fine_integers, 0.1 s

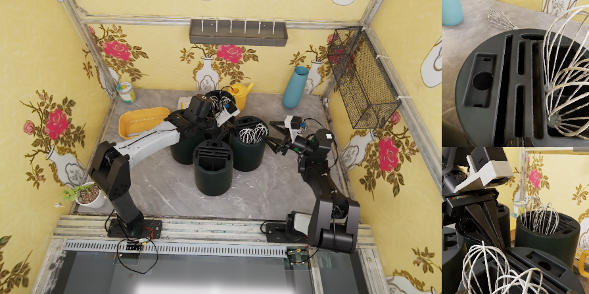R 300 -192 264, 46 89 1, 89 -46 1, 65. L 333 -64 227, 28 -81 -52, -94 -35 4, 1. Camera -199 -27 941, 53 1 -85, 3 -100 1
30040,-19216,26429,-15397,-9475,-15666,6526,33303,-6400,22697,19237,-13078,10461,127

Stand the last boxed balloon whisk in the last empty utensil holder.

28838,-19787,27910,-15528,-9661,-15150,6600,34097,-3099,27570,19115,-13408,10907,4176
